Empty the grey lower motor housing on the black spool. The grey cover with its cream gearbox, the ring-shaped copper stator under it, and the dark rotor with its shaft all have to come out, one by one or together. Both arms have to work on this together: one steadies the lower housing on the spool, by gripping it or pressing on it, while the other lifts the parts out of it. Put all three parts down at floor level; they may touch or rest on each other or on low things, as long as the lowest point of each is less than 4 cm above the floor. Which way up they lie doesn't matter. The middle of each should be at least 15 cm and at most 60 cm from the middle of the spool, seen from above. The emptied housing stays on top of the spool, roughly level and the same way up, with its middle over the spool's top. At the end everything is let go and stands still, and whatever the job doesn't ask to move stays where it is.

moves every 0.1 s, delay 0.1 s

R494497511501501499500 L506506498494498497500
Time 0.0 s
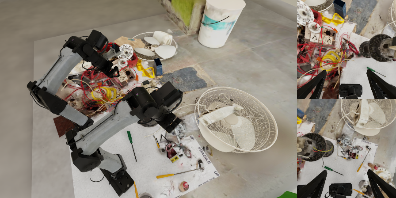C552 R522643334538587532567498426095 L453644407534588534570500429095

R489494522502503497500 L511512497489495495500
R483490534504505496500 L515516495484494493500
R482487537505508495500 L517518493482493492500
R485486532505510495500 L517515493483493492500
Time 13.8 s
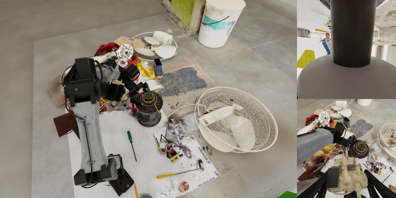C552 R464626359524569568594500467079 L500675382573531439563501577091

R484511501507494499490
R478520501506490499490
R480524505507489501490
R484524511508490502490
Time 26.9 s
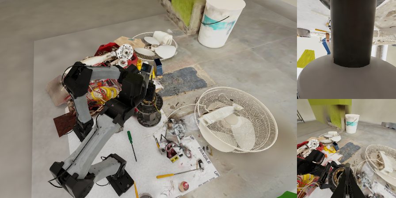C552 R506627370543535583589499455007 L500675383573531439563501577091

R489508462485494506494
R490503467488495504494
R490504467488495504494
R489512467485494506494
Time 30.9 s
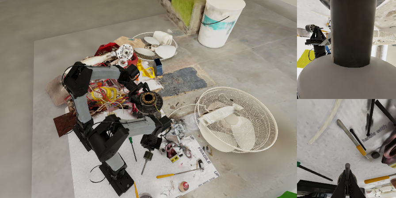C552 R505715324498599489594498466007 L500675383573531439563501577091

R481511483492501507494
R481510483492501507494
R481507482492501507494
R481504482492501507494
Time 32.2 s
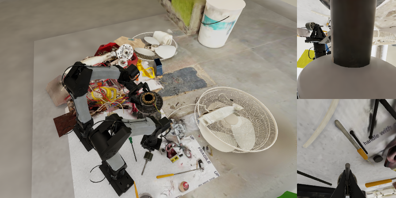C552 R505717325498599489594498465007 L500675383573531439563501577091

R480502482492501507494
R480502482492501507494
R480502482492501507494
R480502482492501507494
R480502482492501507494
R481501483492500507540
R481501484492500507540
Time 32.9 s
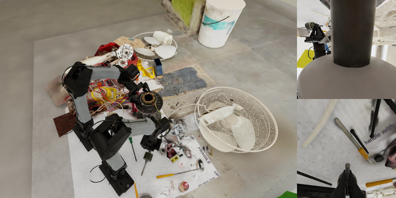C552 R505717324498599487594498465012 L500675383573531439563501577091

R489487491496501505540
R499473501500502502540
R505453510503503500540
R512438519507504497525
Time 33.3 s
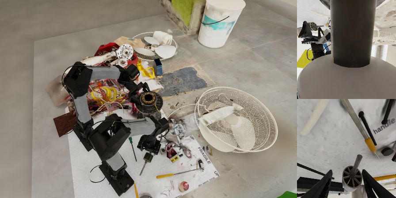C552 R503712322494598483594499465087 L500675383573531439563501577091

R507432527512506495508
R498433530514507495500
R489436534516508496500
R488437536517510496500
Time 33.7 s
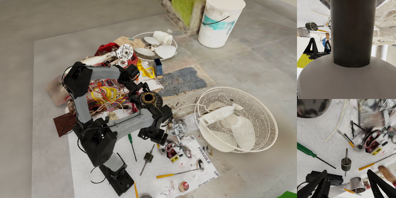C552 R508691332505600496591494460094 L500675383573531439563501577091

R490438539518511496500
R492438540519512495500
R493441546520511494500
R493444550520511494500
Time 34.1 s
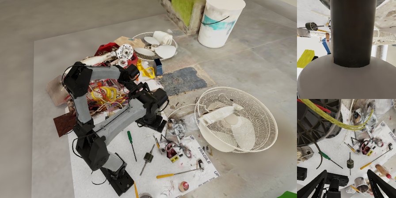C552 R506675342513599510588493453094 L500675383573531439563501577091

R494456551519510494500
R497467550516510496500
R500477549514510496500
R505484538511508497500
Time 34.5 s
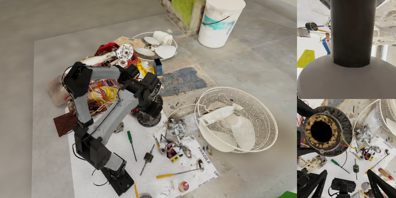C552 R502662357519595524584497446094 L500675383573531439563501577091

R506484540512508495500
R507483544512507494500
R505481554514506493500
R506484545512505494500
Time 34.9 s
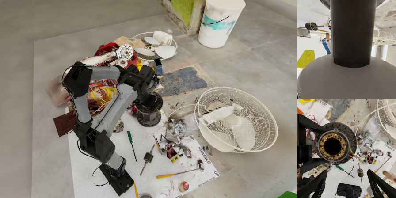C552 R502660366523593528582497442094 L500675383573531439563501577091

R508493540512506495500
R508499536511506495500
R507502535511504495500
R506509528509503496500
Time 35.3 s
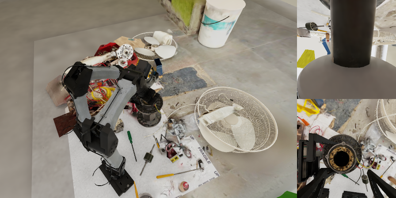C552 R502660376528590534579498439094 L500675383573531439563501577091

R506512520507502497500
R506511516506502498500
R505504515506501498500
R504501514507501498500
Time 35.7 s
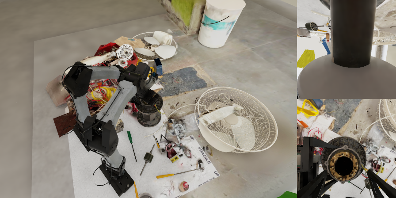C552 R502665378529590534578498437094 L500675383573531439563501577091

R504502513506500498500
R503504511505500498500
R503503511506500498500
R502503510506500498500
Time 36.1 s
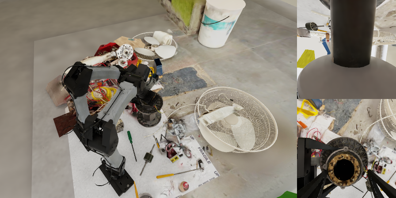C552 R503668379530589534578498437094 L500675383573531439563501577091

R502501510506500498500
R502498509505500498500
R502498509504500499500
R502498509504500499500
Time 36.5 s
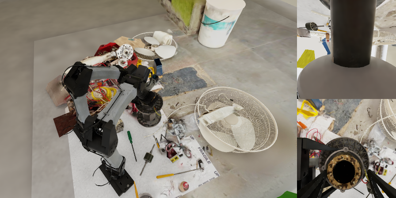C552 R503669379530589535577499437094 L500675383573531439563501577091

R501498509504500499500
R502498509504500499500
R502498509504500499500
R502498509504500499500
R502498509504500499500
R501498509504500499500
R501498509504500499500
R501498508504499499500
R500498506
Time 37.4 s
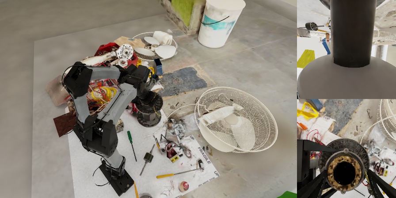C552 R503669380531588536577499436094 L500675383573531439563501577091

R500498505
R500498504
R500498504
R500498504
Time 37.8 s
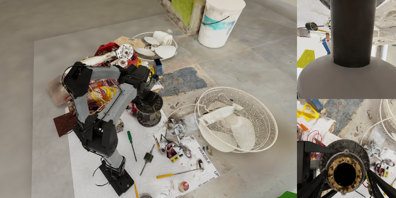C552 R503669380531588537577499436094 L500675383573531439563501577091

R500498504
R500498504
R500498504
R500498504
R499499503
R499499502
hold
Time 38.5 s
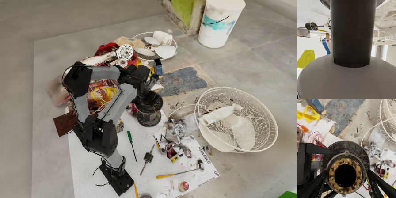C552 R504668381532587538577500436094 L500675383573531439563501577091

hold
hold
R498500500500499501460
R498500500500499500460
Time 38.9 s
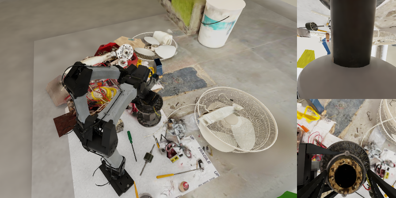C552 R503668382531587539578501437080 L500675383573531439563501577091

R500500498499500500460
R501500498499501500460
R501500498499501500460
R503487505504501497490
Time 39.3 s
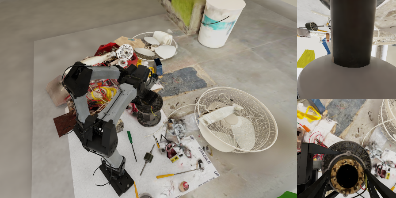C552 R503668382531587539578501437080 L500675383573531439563501577091

R506475512509501495490
R506463512509501495490
R506450511509501495490
R507436511509501495490
R507428509510501495490
R516435514509500494490
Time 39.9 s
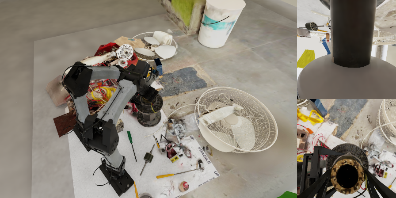C552 R503660383531586541578501438080 L500675383573531439563501577091

R526447518508498494490
R535464524507496494490
R542475527507495494490
R541477526508495493490
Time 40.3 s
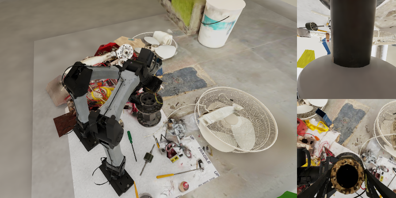C552 R509650390531584544580502440080 L500675383573531439563501577091

R540475529510493492490
R540472532512492491490
R541469534514492490490
R543473536514492490490
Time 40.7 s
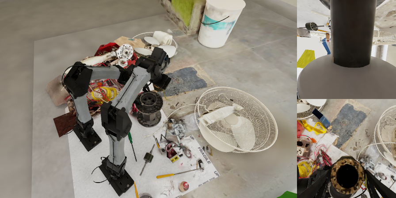C552 R521653397529584545583501445080 L500675383573531439563501577091

R544477537514492490490
R542478536514492490490
R539484534513493490490
R537488532513493490490
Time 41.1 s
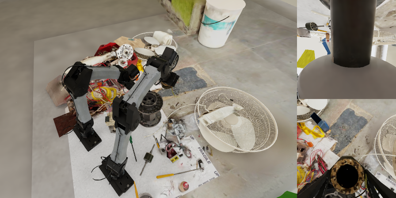C552 R532659405527583548586501450080 L500675383573531439563501577091

R535490530512493491490
R533494529512493491490
R532496528511494492490
R529499526511494492490
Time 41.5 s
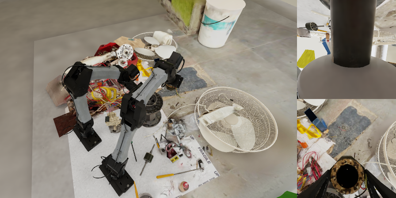C552 R538669410524584548589501455080 L500675383573531439563501577091

R527503524510494493490
R526506523509495493490
R525510521508495494490
R521502518508497494490
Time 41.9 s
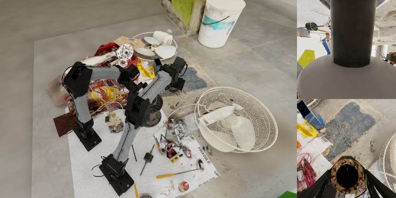C552 R542680414521585548591500459080 L500675383573531439563501577091

R521506517508497495490
R521508516508497495490
R523513518508496495490
R522508517508497494490
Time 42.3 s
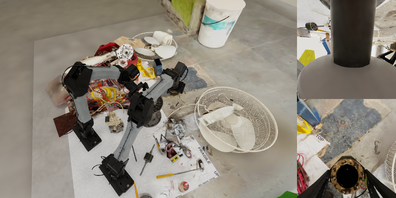C552 R545690416519586547592501461080 L500675383573531439563501577091

R521511516507497495490
R519513515507497495490
R520515517508497495490
R519506515509498495490
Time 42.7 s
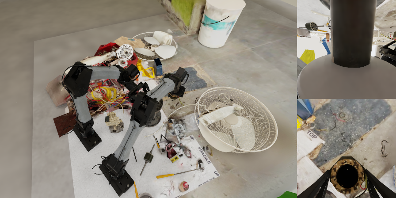C552 R546702417517588545593501464080 L500675383573531439563501577091

R518506514509499495490
R517502513509499494490
R517499514510499494490
R517498514510499494490
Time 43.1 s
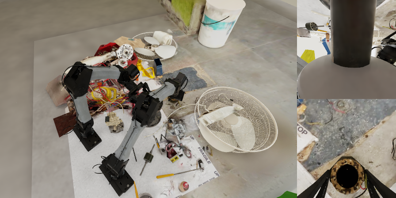C552 R547712417516588544593501464080 L500675383573531439563501577091

R516497514510499494490
R515494513509500494490
R515490513509500495490
R514493510508500495490
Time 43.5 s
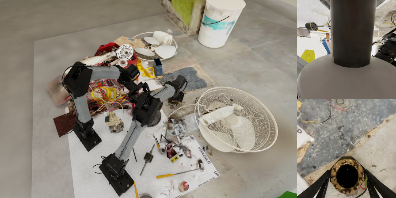C552 R547714418517587546594501465080 L500675383573531439563501577091

R513496510507500496490
R513497509507500496490
R513500509507500496490
R513503508506500496490
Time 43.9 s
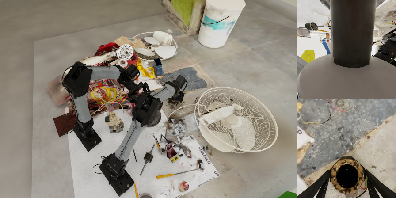C552 R548714419517586547594500465080 L500675383573531439563501577091

R512505508505500497490
R511505507505500497490
R512505507505500497490
R512505507505500497490
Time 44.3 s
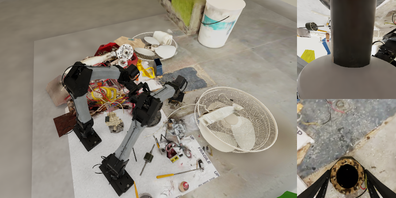C552 R548714419518586548594500465080 L500675383573531439563501577091

R511505506504500497490
R511505506504500497490
R511505506504500497490
R511505506504500497490
R511505506504500497490
R511505506504500497516 L501500500500500500514
R511505506504500497516 L501500500500500500505
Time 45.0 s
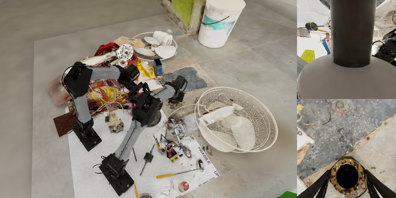C552 R548714419518586548594500465080 L500675383573531439563501577091

R510505505504500498515
R504506502
R501507498
R500507496
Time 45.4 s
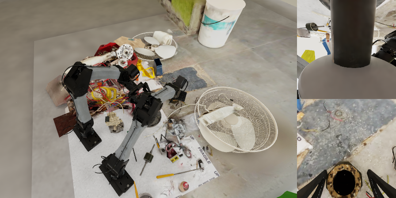C552 R551714422521582553594499465094 L500675382573531439564501577094

R498496494498500502500 L496496504
R496485492497500502500 L492493508
R495472491497501502500 L488489511
R493459490498501502500 L486486513
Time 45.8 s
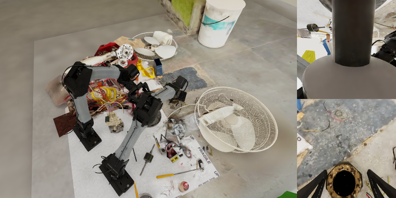C552 R550715421520583552594499465094 L498675384573533440563503578094

R495456493 L490485509500500497500
R496448493 L488482508500501495500
R496445494 L487479510500501494500
R496446494 L487477513500501494500
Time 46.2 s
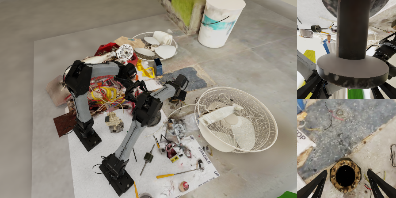C552 R550709420519584551594500465094 L493674387572535440563504578094

R496453494 L490480510500501494500
R497462494 L491482505499501495500
R497470493 L492483504499501495500
R498473494 L493483506499500495500
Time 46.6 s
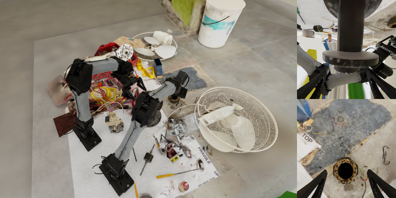C552 R549704420519584551594500465094 L490671390572535440563504577094

R498472494 L494484508499500494500
R499472495 L495485507499500494500
R499472496 L496485507499500495500
R499472496 L496484507499499495500
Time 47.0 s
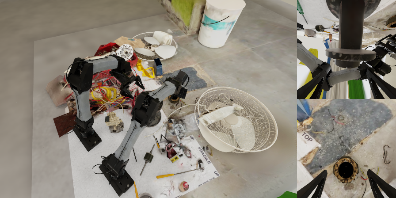C552 R549704420519584551594500465094 L488670391571534439564504577094

R499471496 L497484506500499495500
R499471496 L499486504499499495500
R499471496 L501488503499499495500
R499472496 L502489503499499495500
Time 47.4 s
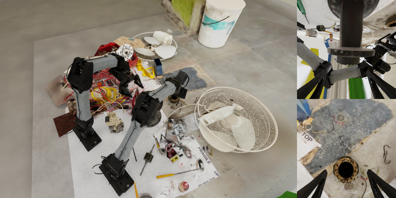C552 R549705420519584551594500465094 L486669392571534439564503576094

R499471496 L503489504499498495500
R500473497 L503489504499498495500
R500476497 L503489504499498495500
R500480497 L503489504499498495500
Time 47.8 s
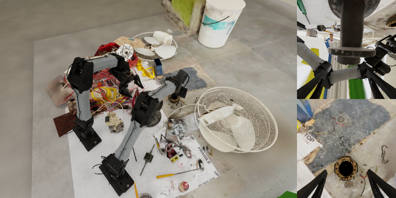C552 R549702420519584551594500465094 L486669392571534438565503576094

R499481497 L503489504499498495500
R499481497 L503489504499498495500
R500481497 L503489504499498495500
R500481497 L503490504499498495500
R500481497 L503491503499498496500
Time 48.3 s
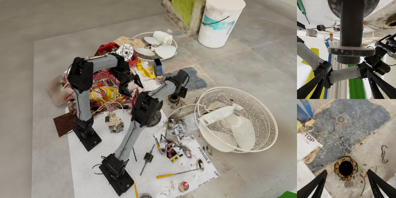C552 R549702419519584551594500465094 L486668392572533439564502577094

R500481497 L503494502499499497500
R500481497 L502495501
R499481497 L502495501
R499481498 L502496501
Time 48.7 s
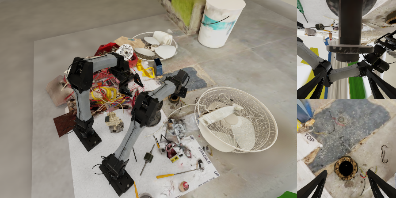C552 R549702419519584551594500465094 L486667393572533439564501577094

R499481498 L502497501
R500481497 L502497501
R500481497 L502497501
R500481497 L502497501
R500481497 L502497501
R500481497 L502497501
R500482498 L501498501
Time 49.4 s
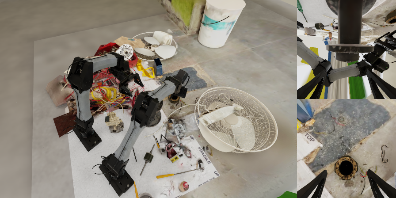C552 R549701419519584551594500465094 L487667393573531439564501577094

R500486499
R500494499
R500502499
R500507499
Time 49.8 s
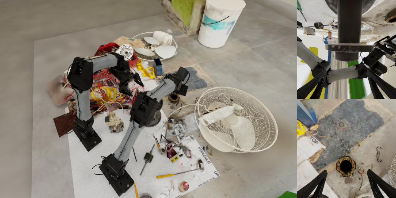C552 R549696419520583552594499465094 L487666393573531439564501577094

R500506499
R501506500
R501506500
R501506500
